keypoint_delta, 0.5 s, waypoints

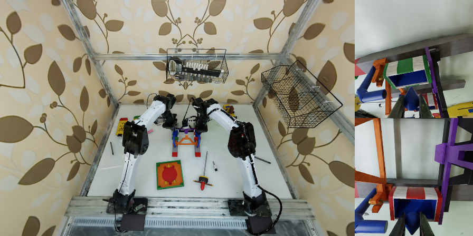R 115 773 525, -14 99 0, 2 0 100, 16. L -38 753 537, 28 96 -5, 27 -3 96, 16. Camera 871, -2 77 64, 100 2 0

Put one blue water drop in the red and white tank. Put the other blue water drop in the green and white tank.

R498519502497500508498499499 L506524497498500492501499502
